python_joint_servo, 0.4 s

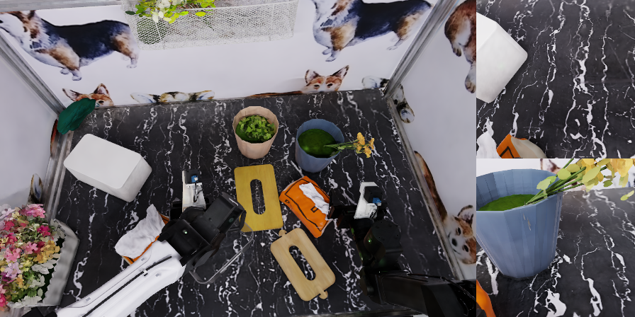R joints 0 86 7 64 3 3, 344 -306 93, 97 -3 -25, -4 -100 -4, 93. L joints -47 95 67 -38 -47 -37, 336 127 148, 72 32 -62, 16 -94 -30, 39. Camera 79 5 843, 47 -2 -88, -8 -100 -2
right.servo_j([0.007, 1.499, 0.128, 1.122, 0.050, 0.050])
right.gripper.move(0.093)
left.servo_j([-0.819, 1.653, 1.163, -0.664, -0.827, -0.647])
left.gripper.move(0.039)

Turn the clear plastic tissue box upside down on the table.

left.servo_j([-0.907, 1.531, 1.171, -0.801, -0.606, -0.388])
left.gripper.move(0.046)
